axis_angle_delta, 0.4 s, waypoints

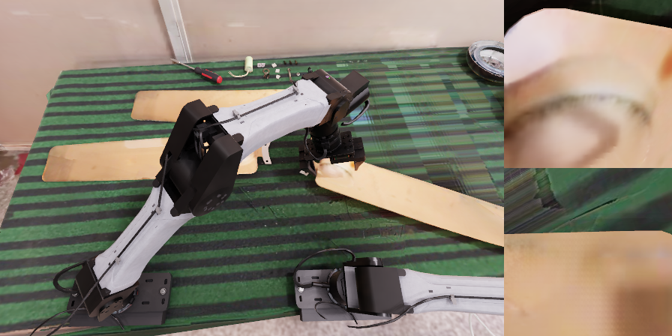R 70 -716 44, 70 4 -72, -27 -91 -31, 95. L 262 -248 65, -21 -41 -89, -8 -90 43, 95. Camera -5 -33 587, 46 -2 -89, -2 -100 1

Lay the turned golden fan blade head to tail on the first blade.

right position: 1.3 2.5 1.5; rotation: 0.94 -0.35 0.00 7.7; gripper: 9.4
left position: -1.2 -2.2 1.8; rotation: -0.93 0.09 -0.36 5.7
